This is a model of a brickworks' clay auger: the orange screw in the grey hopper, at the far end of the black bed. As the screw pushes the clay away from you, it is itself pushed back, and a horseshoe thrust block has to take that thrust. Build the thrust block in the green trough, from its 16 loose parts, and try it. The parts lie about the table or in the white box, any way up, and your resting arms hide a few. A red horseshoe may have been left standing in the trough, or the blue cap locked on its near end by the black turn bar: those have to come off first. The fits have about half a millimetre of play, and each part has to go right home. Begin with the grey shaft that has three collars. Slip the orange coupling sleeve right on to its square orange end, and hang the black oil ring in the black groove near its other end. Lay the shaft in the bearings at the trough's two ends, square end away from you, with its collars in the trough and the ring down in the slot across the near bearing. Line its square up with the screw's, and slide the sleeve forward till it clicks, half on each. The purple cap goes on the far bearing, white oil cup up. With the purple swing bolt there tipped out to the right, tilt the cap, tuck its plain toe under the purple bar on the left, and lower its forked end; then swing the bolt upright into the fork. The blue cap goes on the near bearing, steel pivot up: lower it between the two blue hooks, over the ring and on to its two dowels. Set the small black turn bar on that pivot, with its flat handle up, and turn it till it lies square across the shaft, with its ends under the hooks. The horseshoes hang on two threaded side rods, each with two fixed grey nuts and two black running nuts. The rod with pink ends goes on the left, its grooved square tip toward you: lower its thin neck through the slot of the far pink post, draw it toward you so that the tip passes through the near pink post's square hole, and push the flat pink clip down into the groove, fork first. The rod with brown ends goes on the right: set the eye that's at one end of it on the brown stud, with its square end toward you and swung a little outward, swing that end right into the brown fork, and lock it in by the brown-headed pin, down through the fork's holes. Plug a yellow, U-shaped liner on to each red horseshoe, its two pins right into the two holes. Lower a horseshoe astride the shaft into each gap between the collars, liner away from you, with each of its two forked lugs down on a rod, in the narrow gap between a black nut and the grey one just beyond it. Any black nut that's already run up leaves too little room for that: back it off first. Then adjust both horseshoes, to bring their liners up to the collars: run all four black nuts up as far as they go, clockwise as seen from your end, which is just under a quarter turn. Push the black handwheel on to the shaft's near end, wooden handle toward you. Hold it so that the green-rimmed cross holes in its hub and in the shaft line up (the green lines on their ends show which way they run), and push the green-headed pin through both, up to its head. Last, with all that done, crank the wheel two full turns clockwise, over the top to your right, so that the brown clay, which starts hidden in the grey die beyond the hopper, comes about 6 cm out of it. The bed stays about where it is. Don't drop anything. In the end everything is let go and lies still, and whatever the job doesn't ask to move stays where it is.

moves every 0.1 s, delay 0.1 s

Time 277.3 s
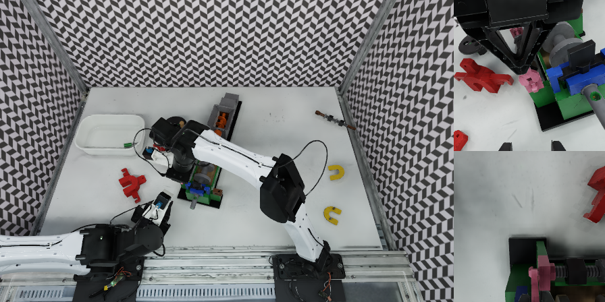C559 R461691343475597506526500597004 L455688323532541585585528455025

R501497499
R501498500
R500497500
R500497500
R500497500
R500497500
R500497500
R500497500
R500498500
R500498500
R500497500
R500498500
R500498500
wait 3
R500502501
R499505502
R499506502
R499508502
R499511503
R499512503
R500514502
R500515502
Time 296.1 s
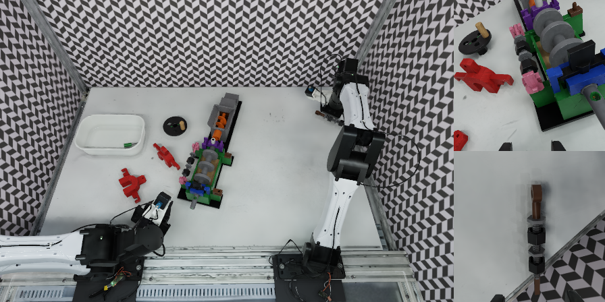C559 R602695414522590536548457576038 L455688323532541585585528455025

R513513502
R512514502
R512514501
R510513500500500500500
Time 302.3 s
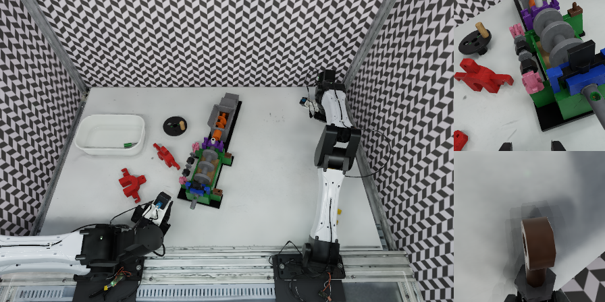C559 R607716424546585524546454576022 L455688323532541585585528455025

R500479500 L514480508493499493514
R493468491500501502490 L519470510491498490507
R485466478497502505490 L520470509490498490500
R477470467494503509490 L517477506490499491500
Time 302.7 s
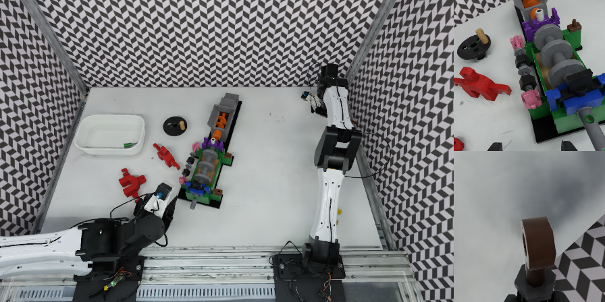C559 R606709422545586523549455575022 L460678327533544583588517456039

R473461464496504510490 L513482504491499493500
R469454467498504510490 L510485503491499494500
R475464476499503508490 L507490501493500495500
R475470476498503508490 L506489502494499495500
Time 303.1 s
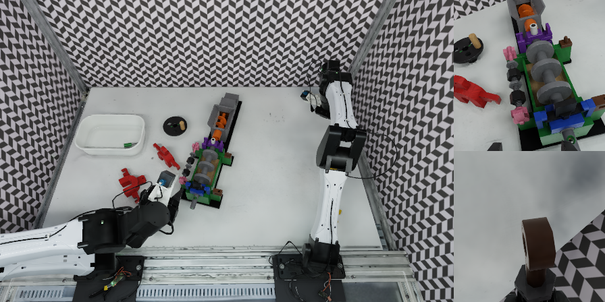C559 R599699415538590520555460573022 L463673328535547581589509456039

R473474472497504510490 L507488502493499495500
R470469467497505511490 L509483504493498494500
R475469474498503508490 L507486503494498495500
R473468473499503509490 L506488502494499495500
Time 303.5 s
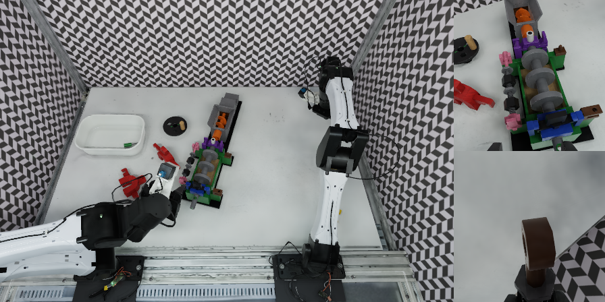C559 R593693409532593517561466572022 L465668329536549579591502458039

R470471472498504511490 L506488502493499495500
R466469468497505512490 L507483503493498494500
R473474474498503510490 L506486502494498495500
R470470480502503511490 L506487502494498495500
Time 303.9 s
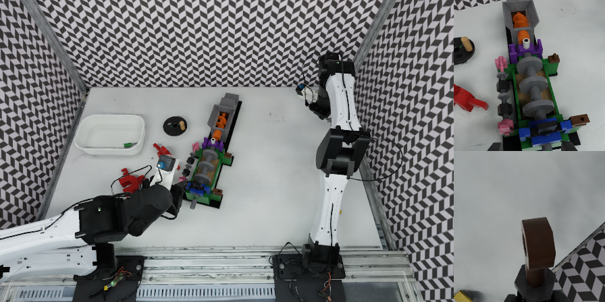C559 R585688403524596514566474570022 L467663330537551578591496459039

R467465486506504512490 L507487503493498496500
R464463488508505513490 L508484504493498495500
R458462488508504515490 L509482505492498494500
R456463488509504517490 L509483504492498493500
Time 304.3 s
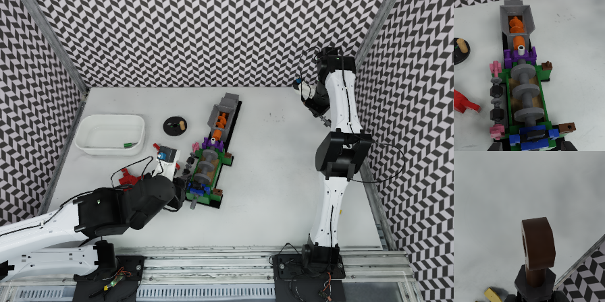C559 R575679401512597520572477565022 L470657332538553576592488462039

R456465487508504517490 L509484505492498494500
R455468484506504518490 L510486505492498494500
R454471482504504519490 L511487507492498494500
R453474480502503520490 L512487508492498494500
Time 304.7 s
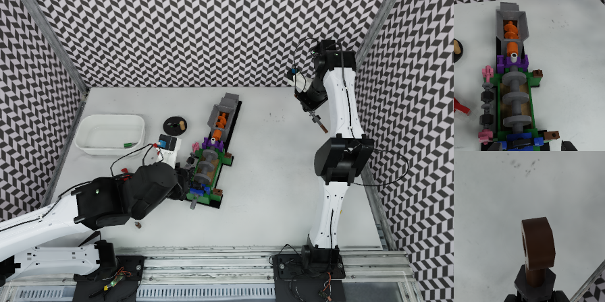C559 R563670399497596527578485561022 L473652334539555574592480466039

R466482483501502515490 L508492505493499495500
R465483480499502515490 L509493506493499495500
R463483477498502516490 L511494508493499495500
R456480473498502518490 L515491512493499494500
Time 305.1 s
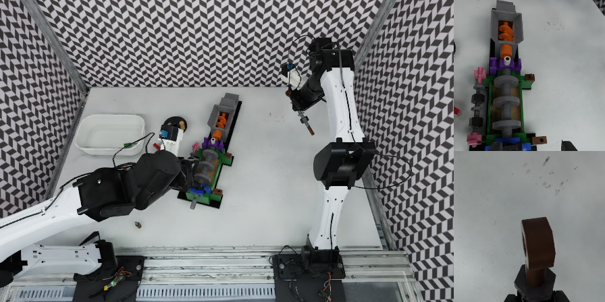C559 R555667395487595527581495559022 L476649337540557572591474469039

R465482477498501515490 L512494509495499495500
R465481475498501515490 L508499506496500497500
R465483473496502516490 L506502505497500498500
R460484467494502518490 L506503508
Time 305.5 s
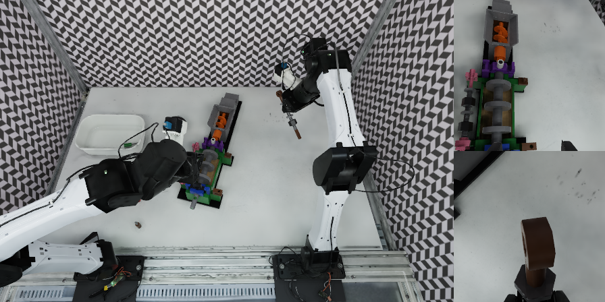C559 R545664389475594524582507557022 L478648339541558570591471471039

R456483464493502519490 L506501507
R456483462491502519490 L505499505
R459484463491503518490 L505496503
R461486461489504518490 L505496503
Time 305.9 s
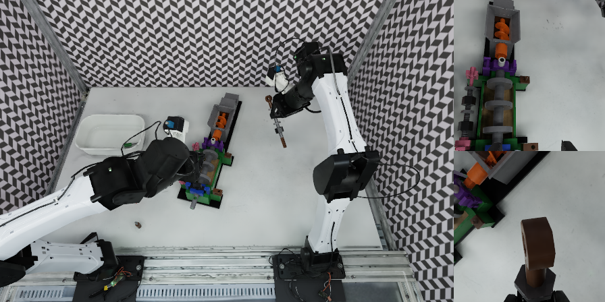C559 R533661380461590518581524554022 L479650340541560569591471472039

R462488458487504517490 L504496503
R465487462488504516490 L504496503
R464487462487504516490 L504496503
R464488461486505516490 L503497502
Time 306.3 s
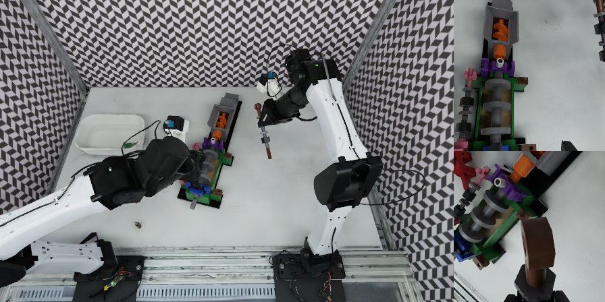C559 R522659369449586507578543545022 L479649341542559569591469471039

R467490464487505515490 L502498501
R462487471491505517490
R457485479495507519490
R456484485497507520490
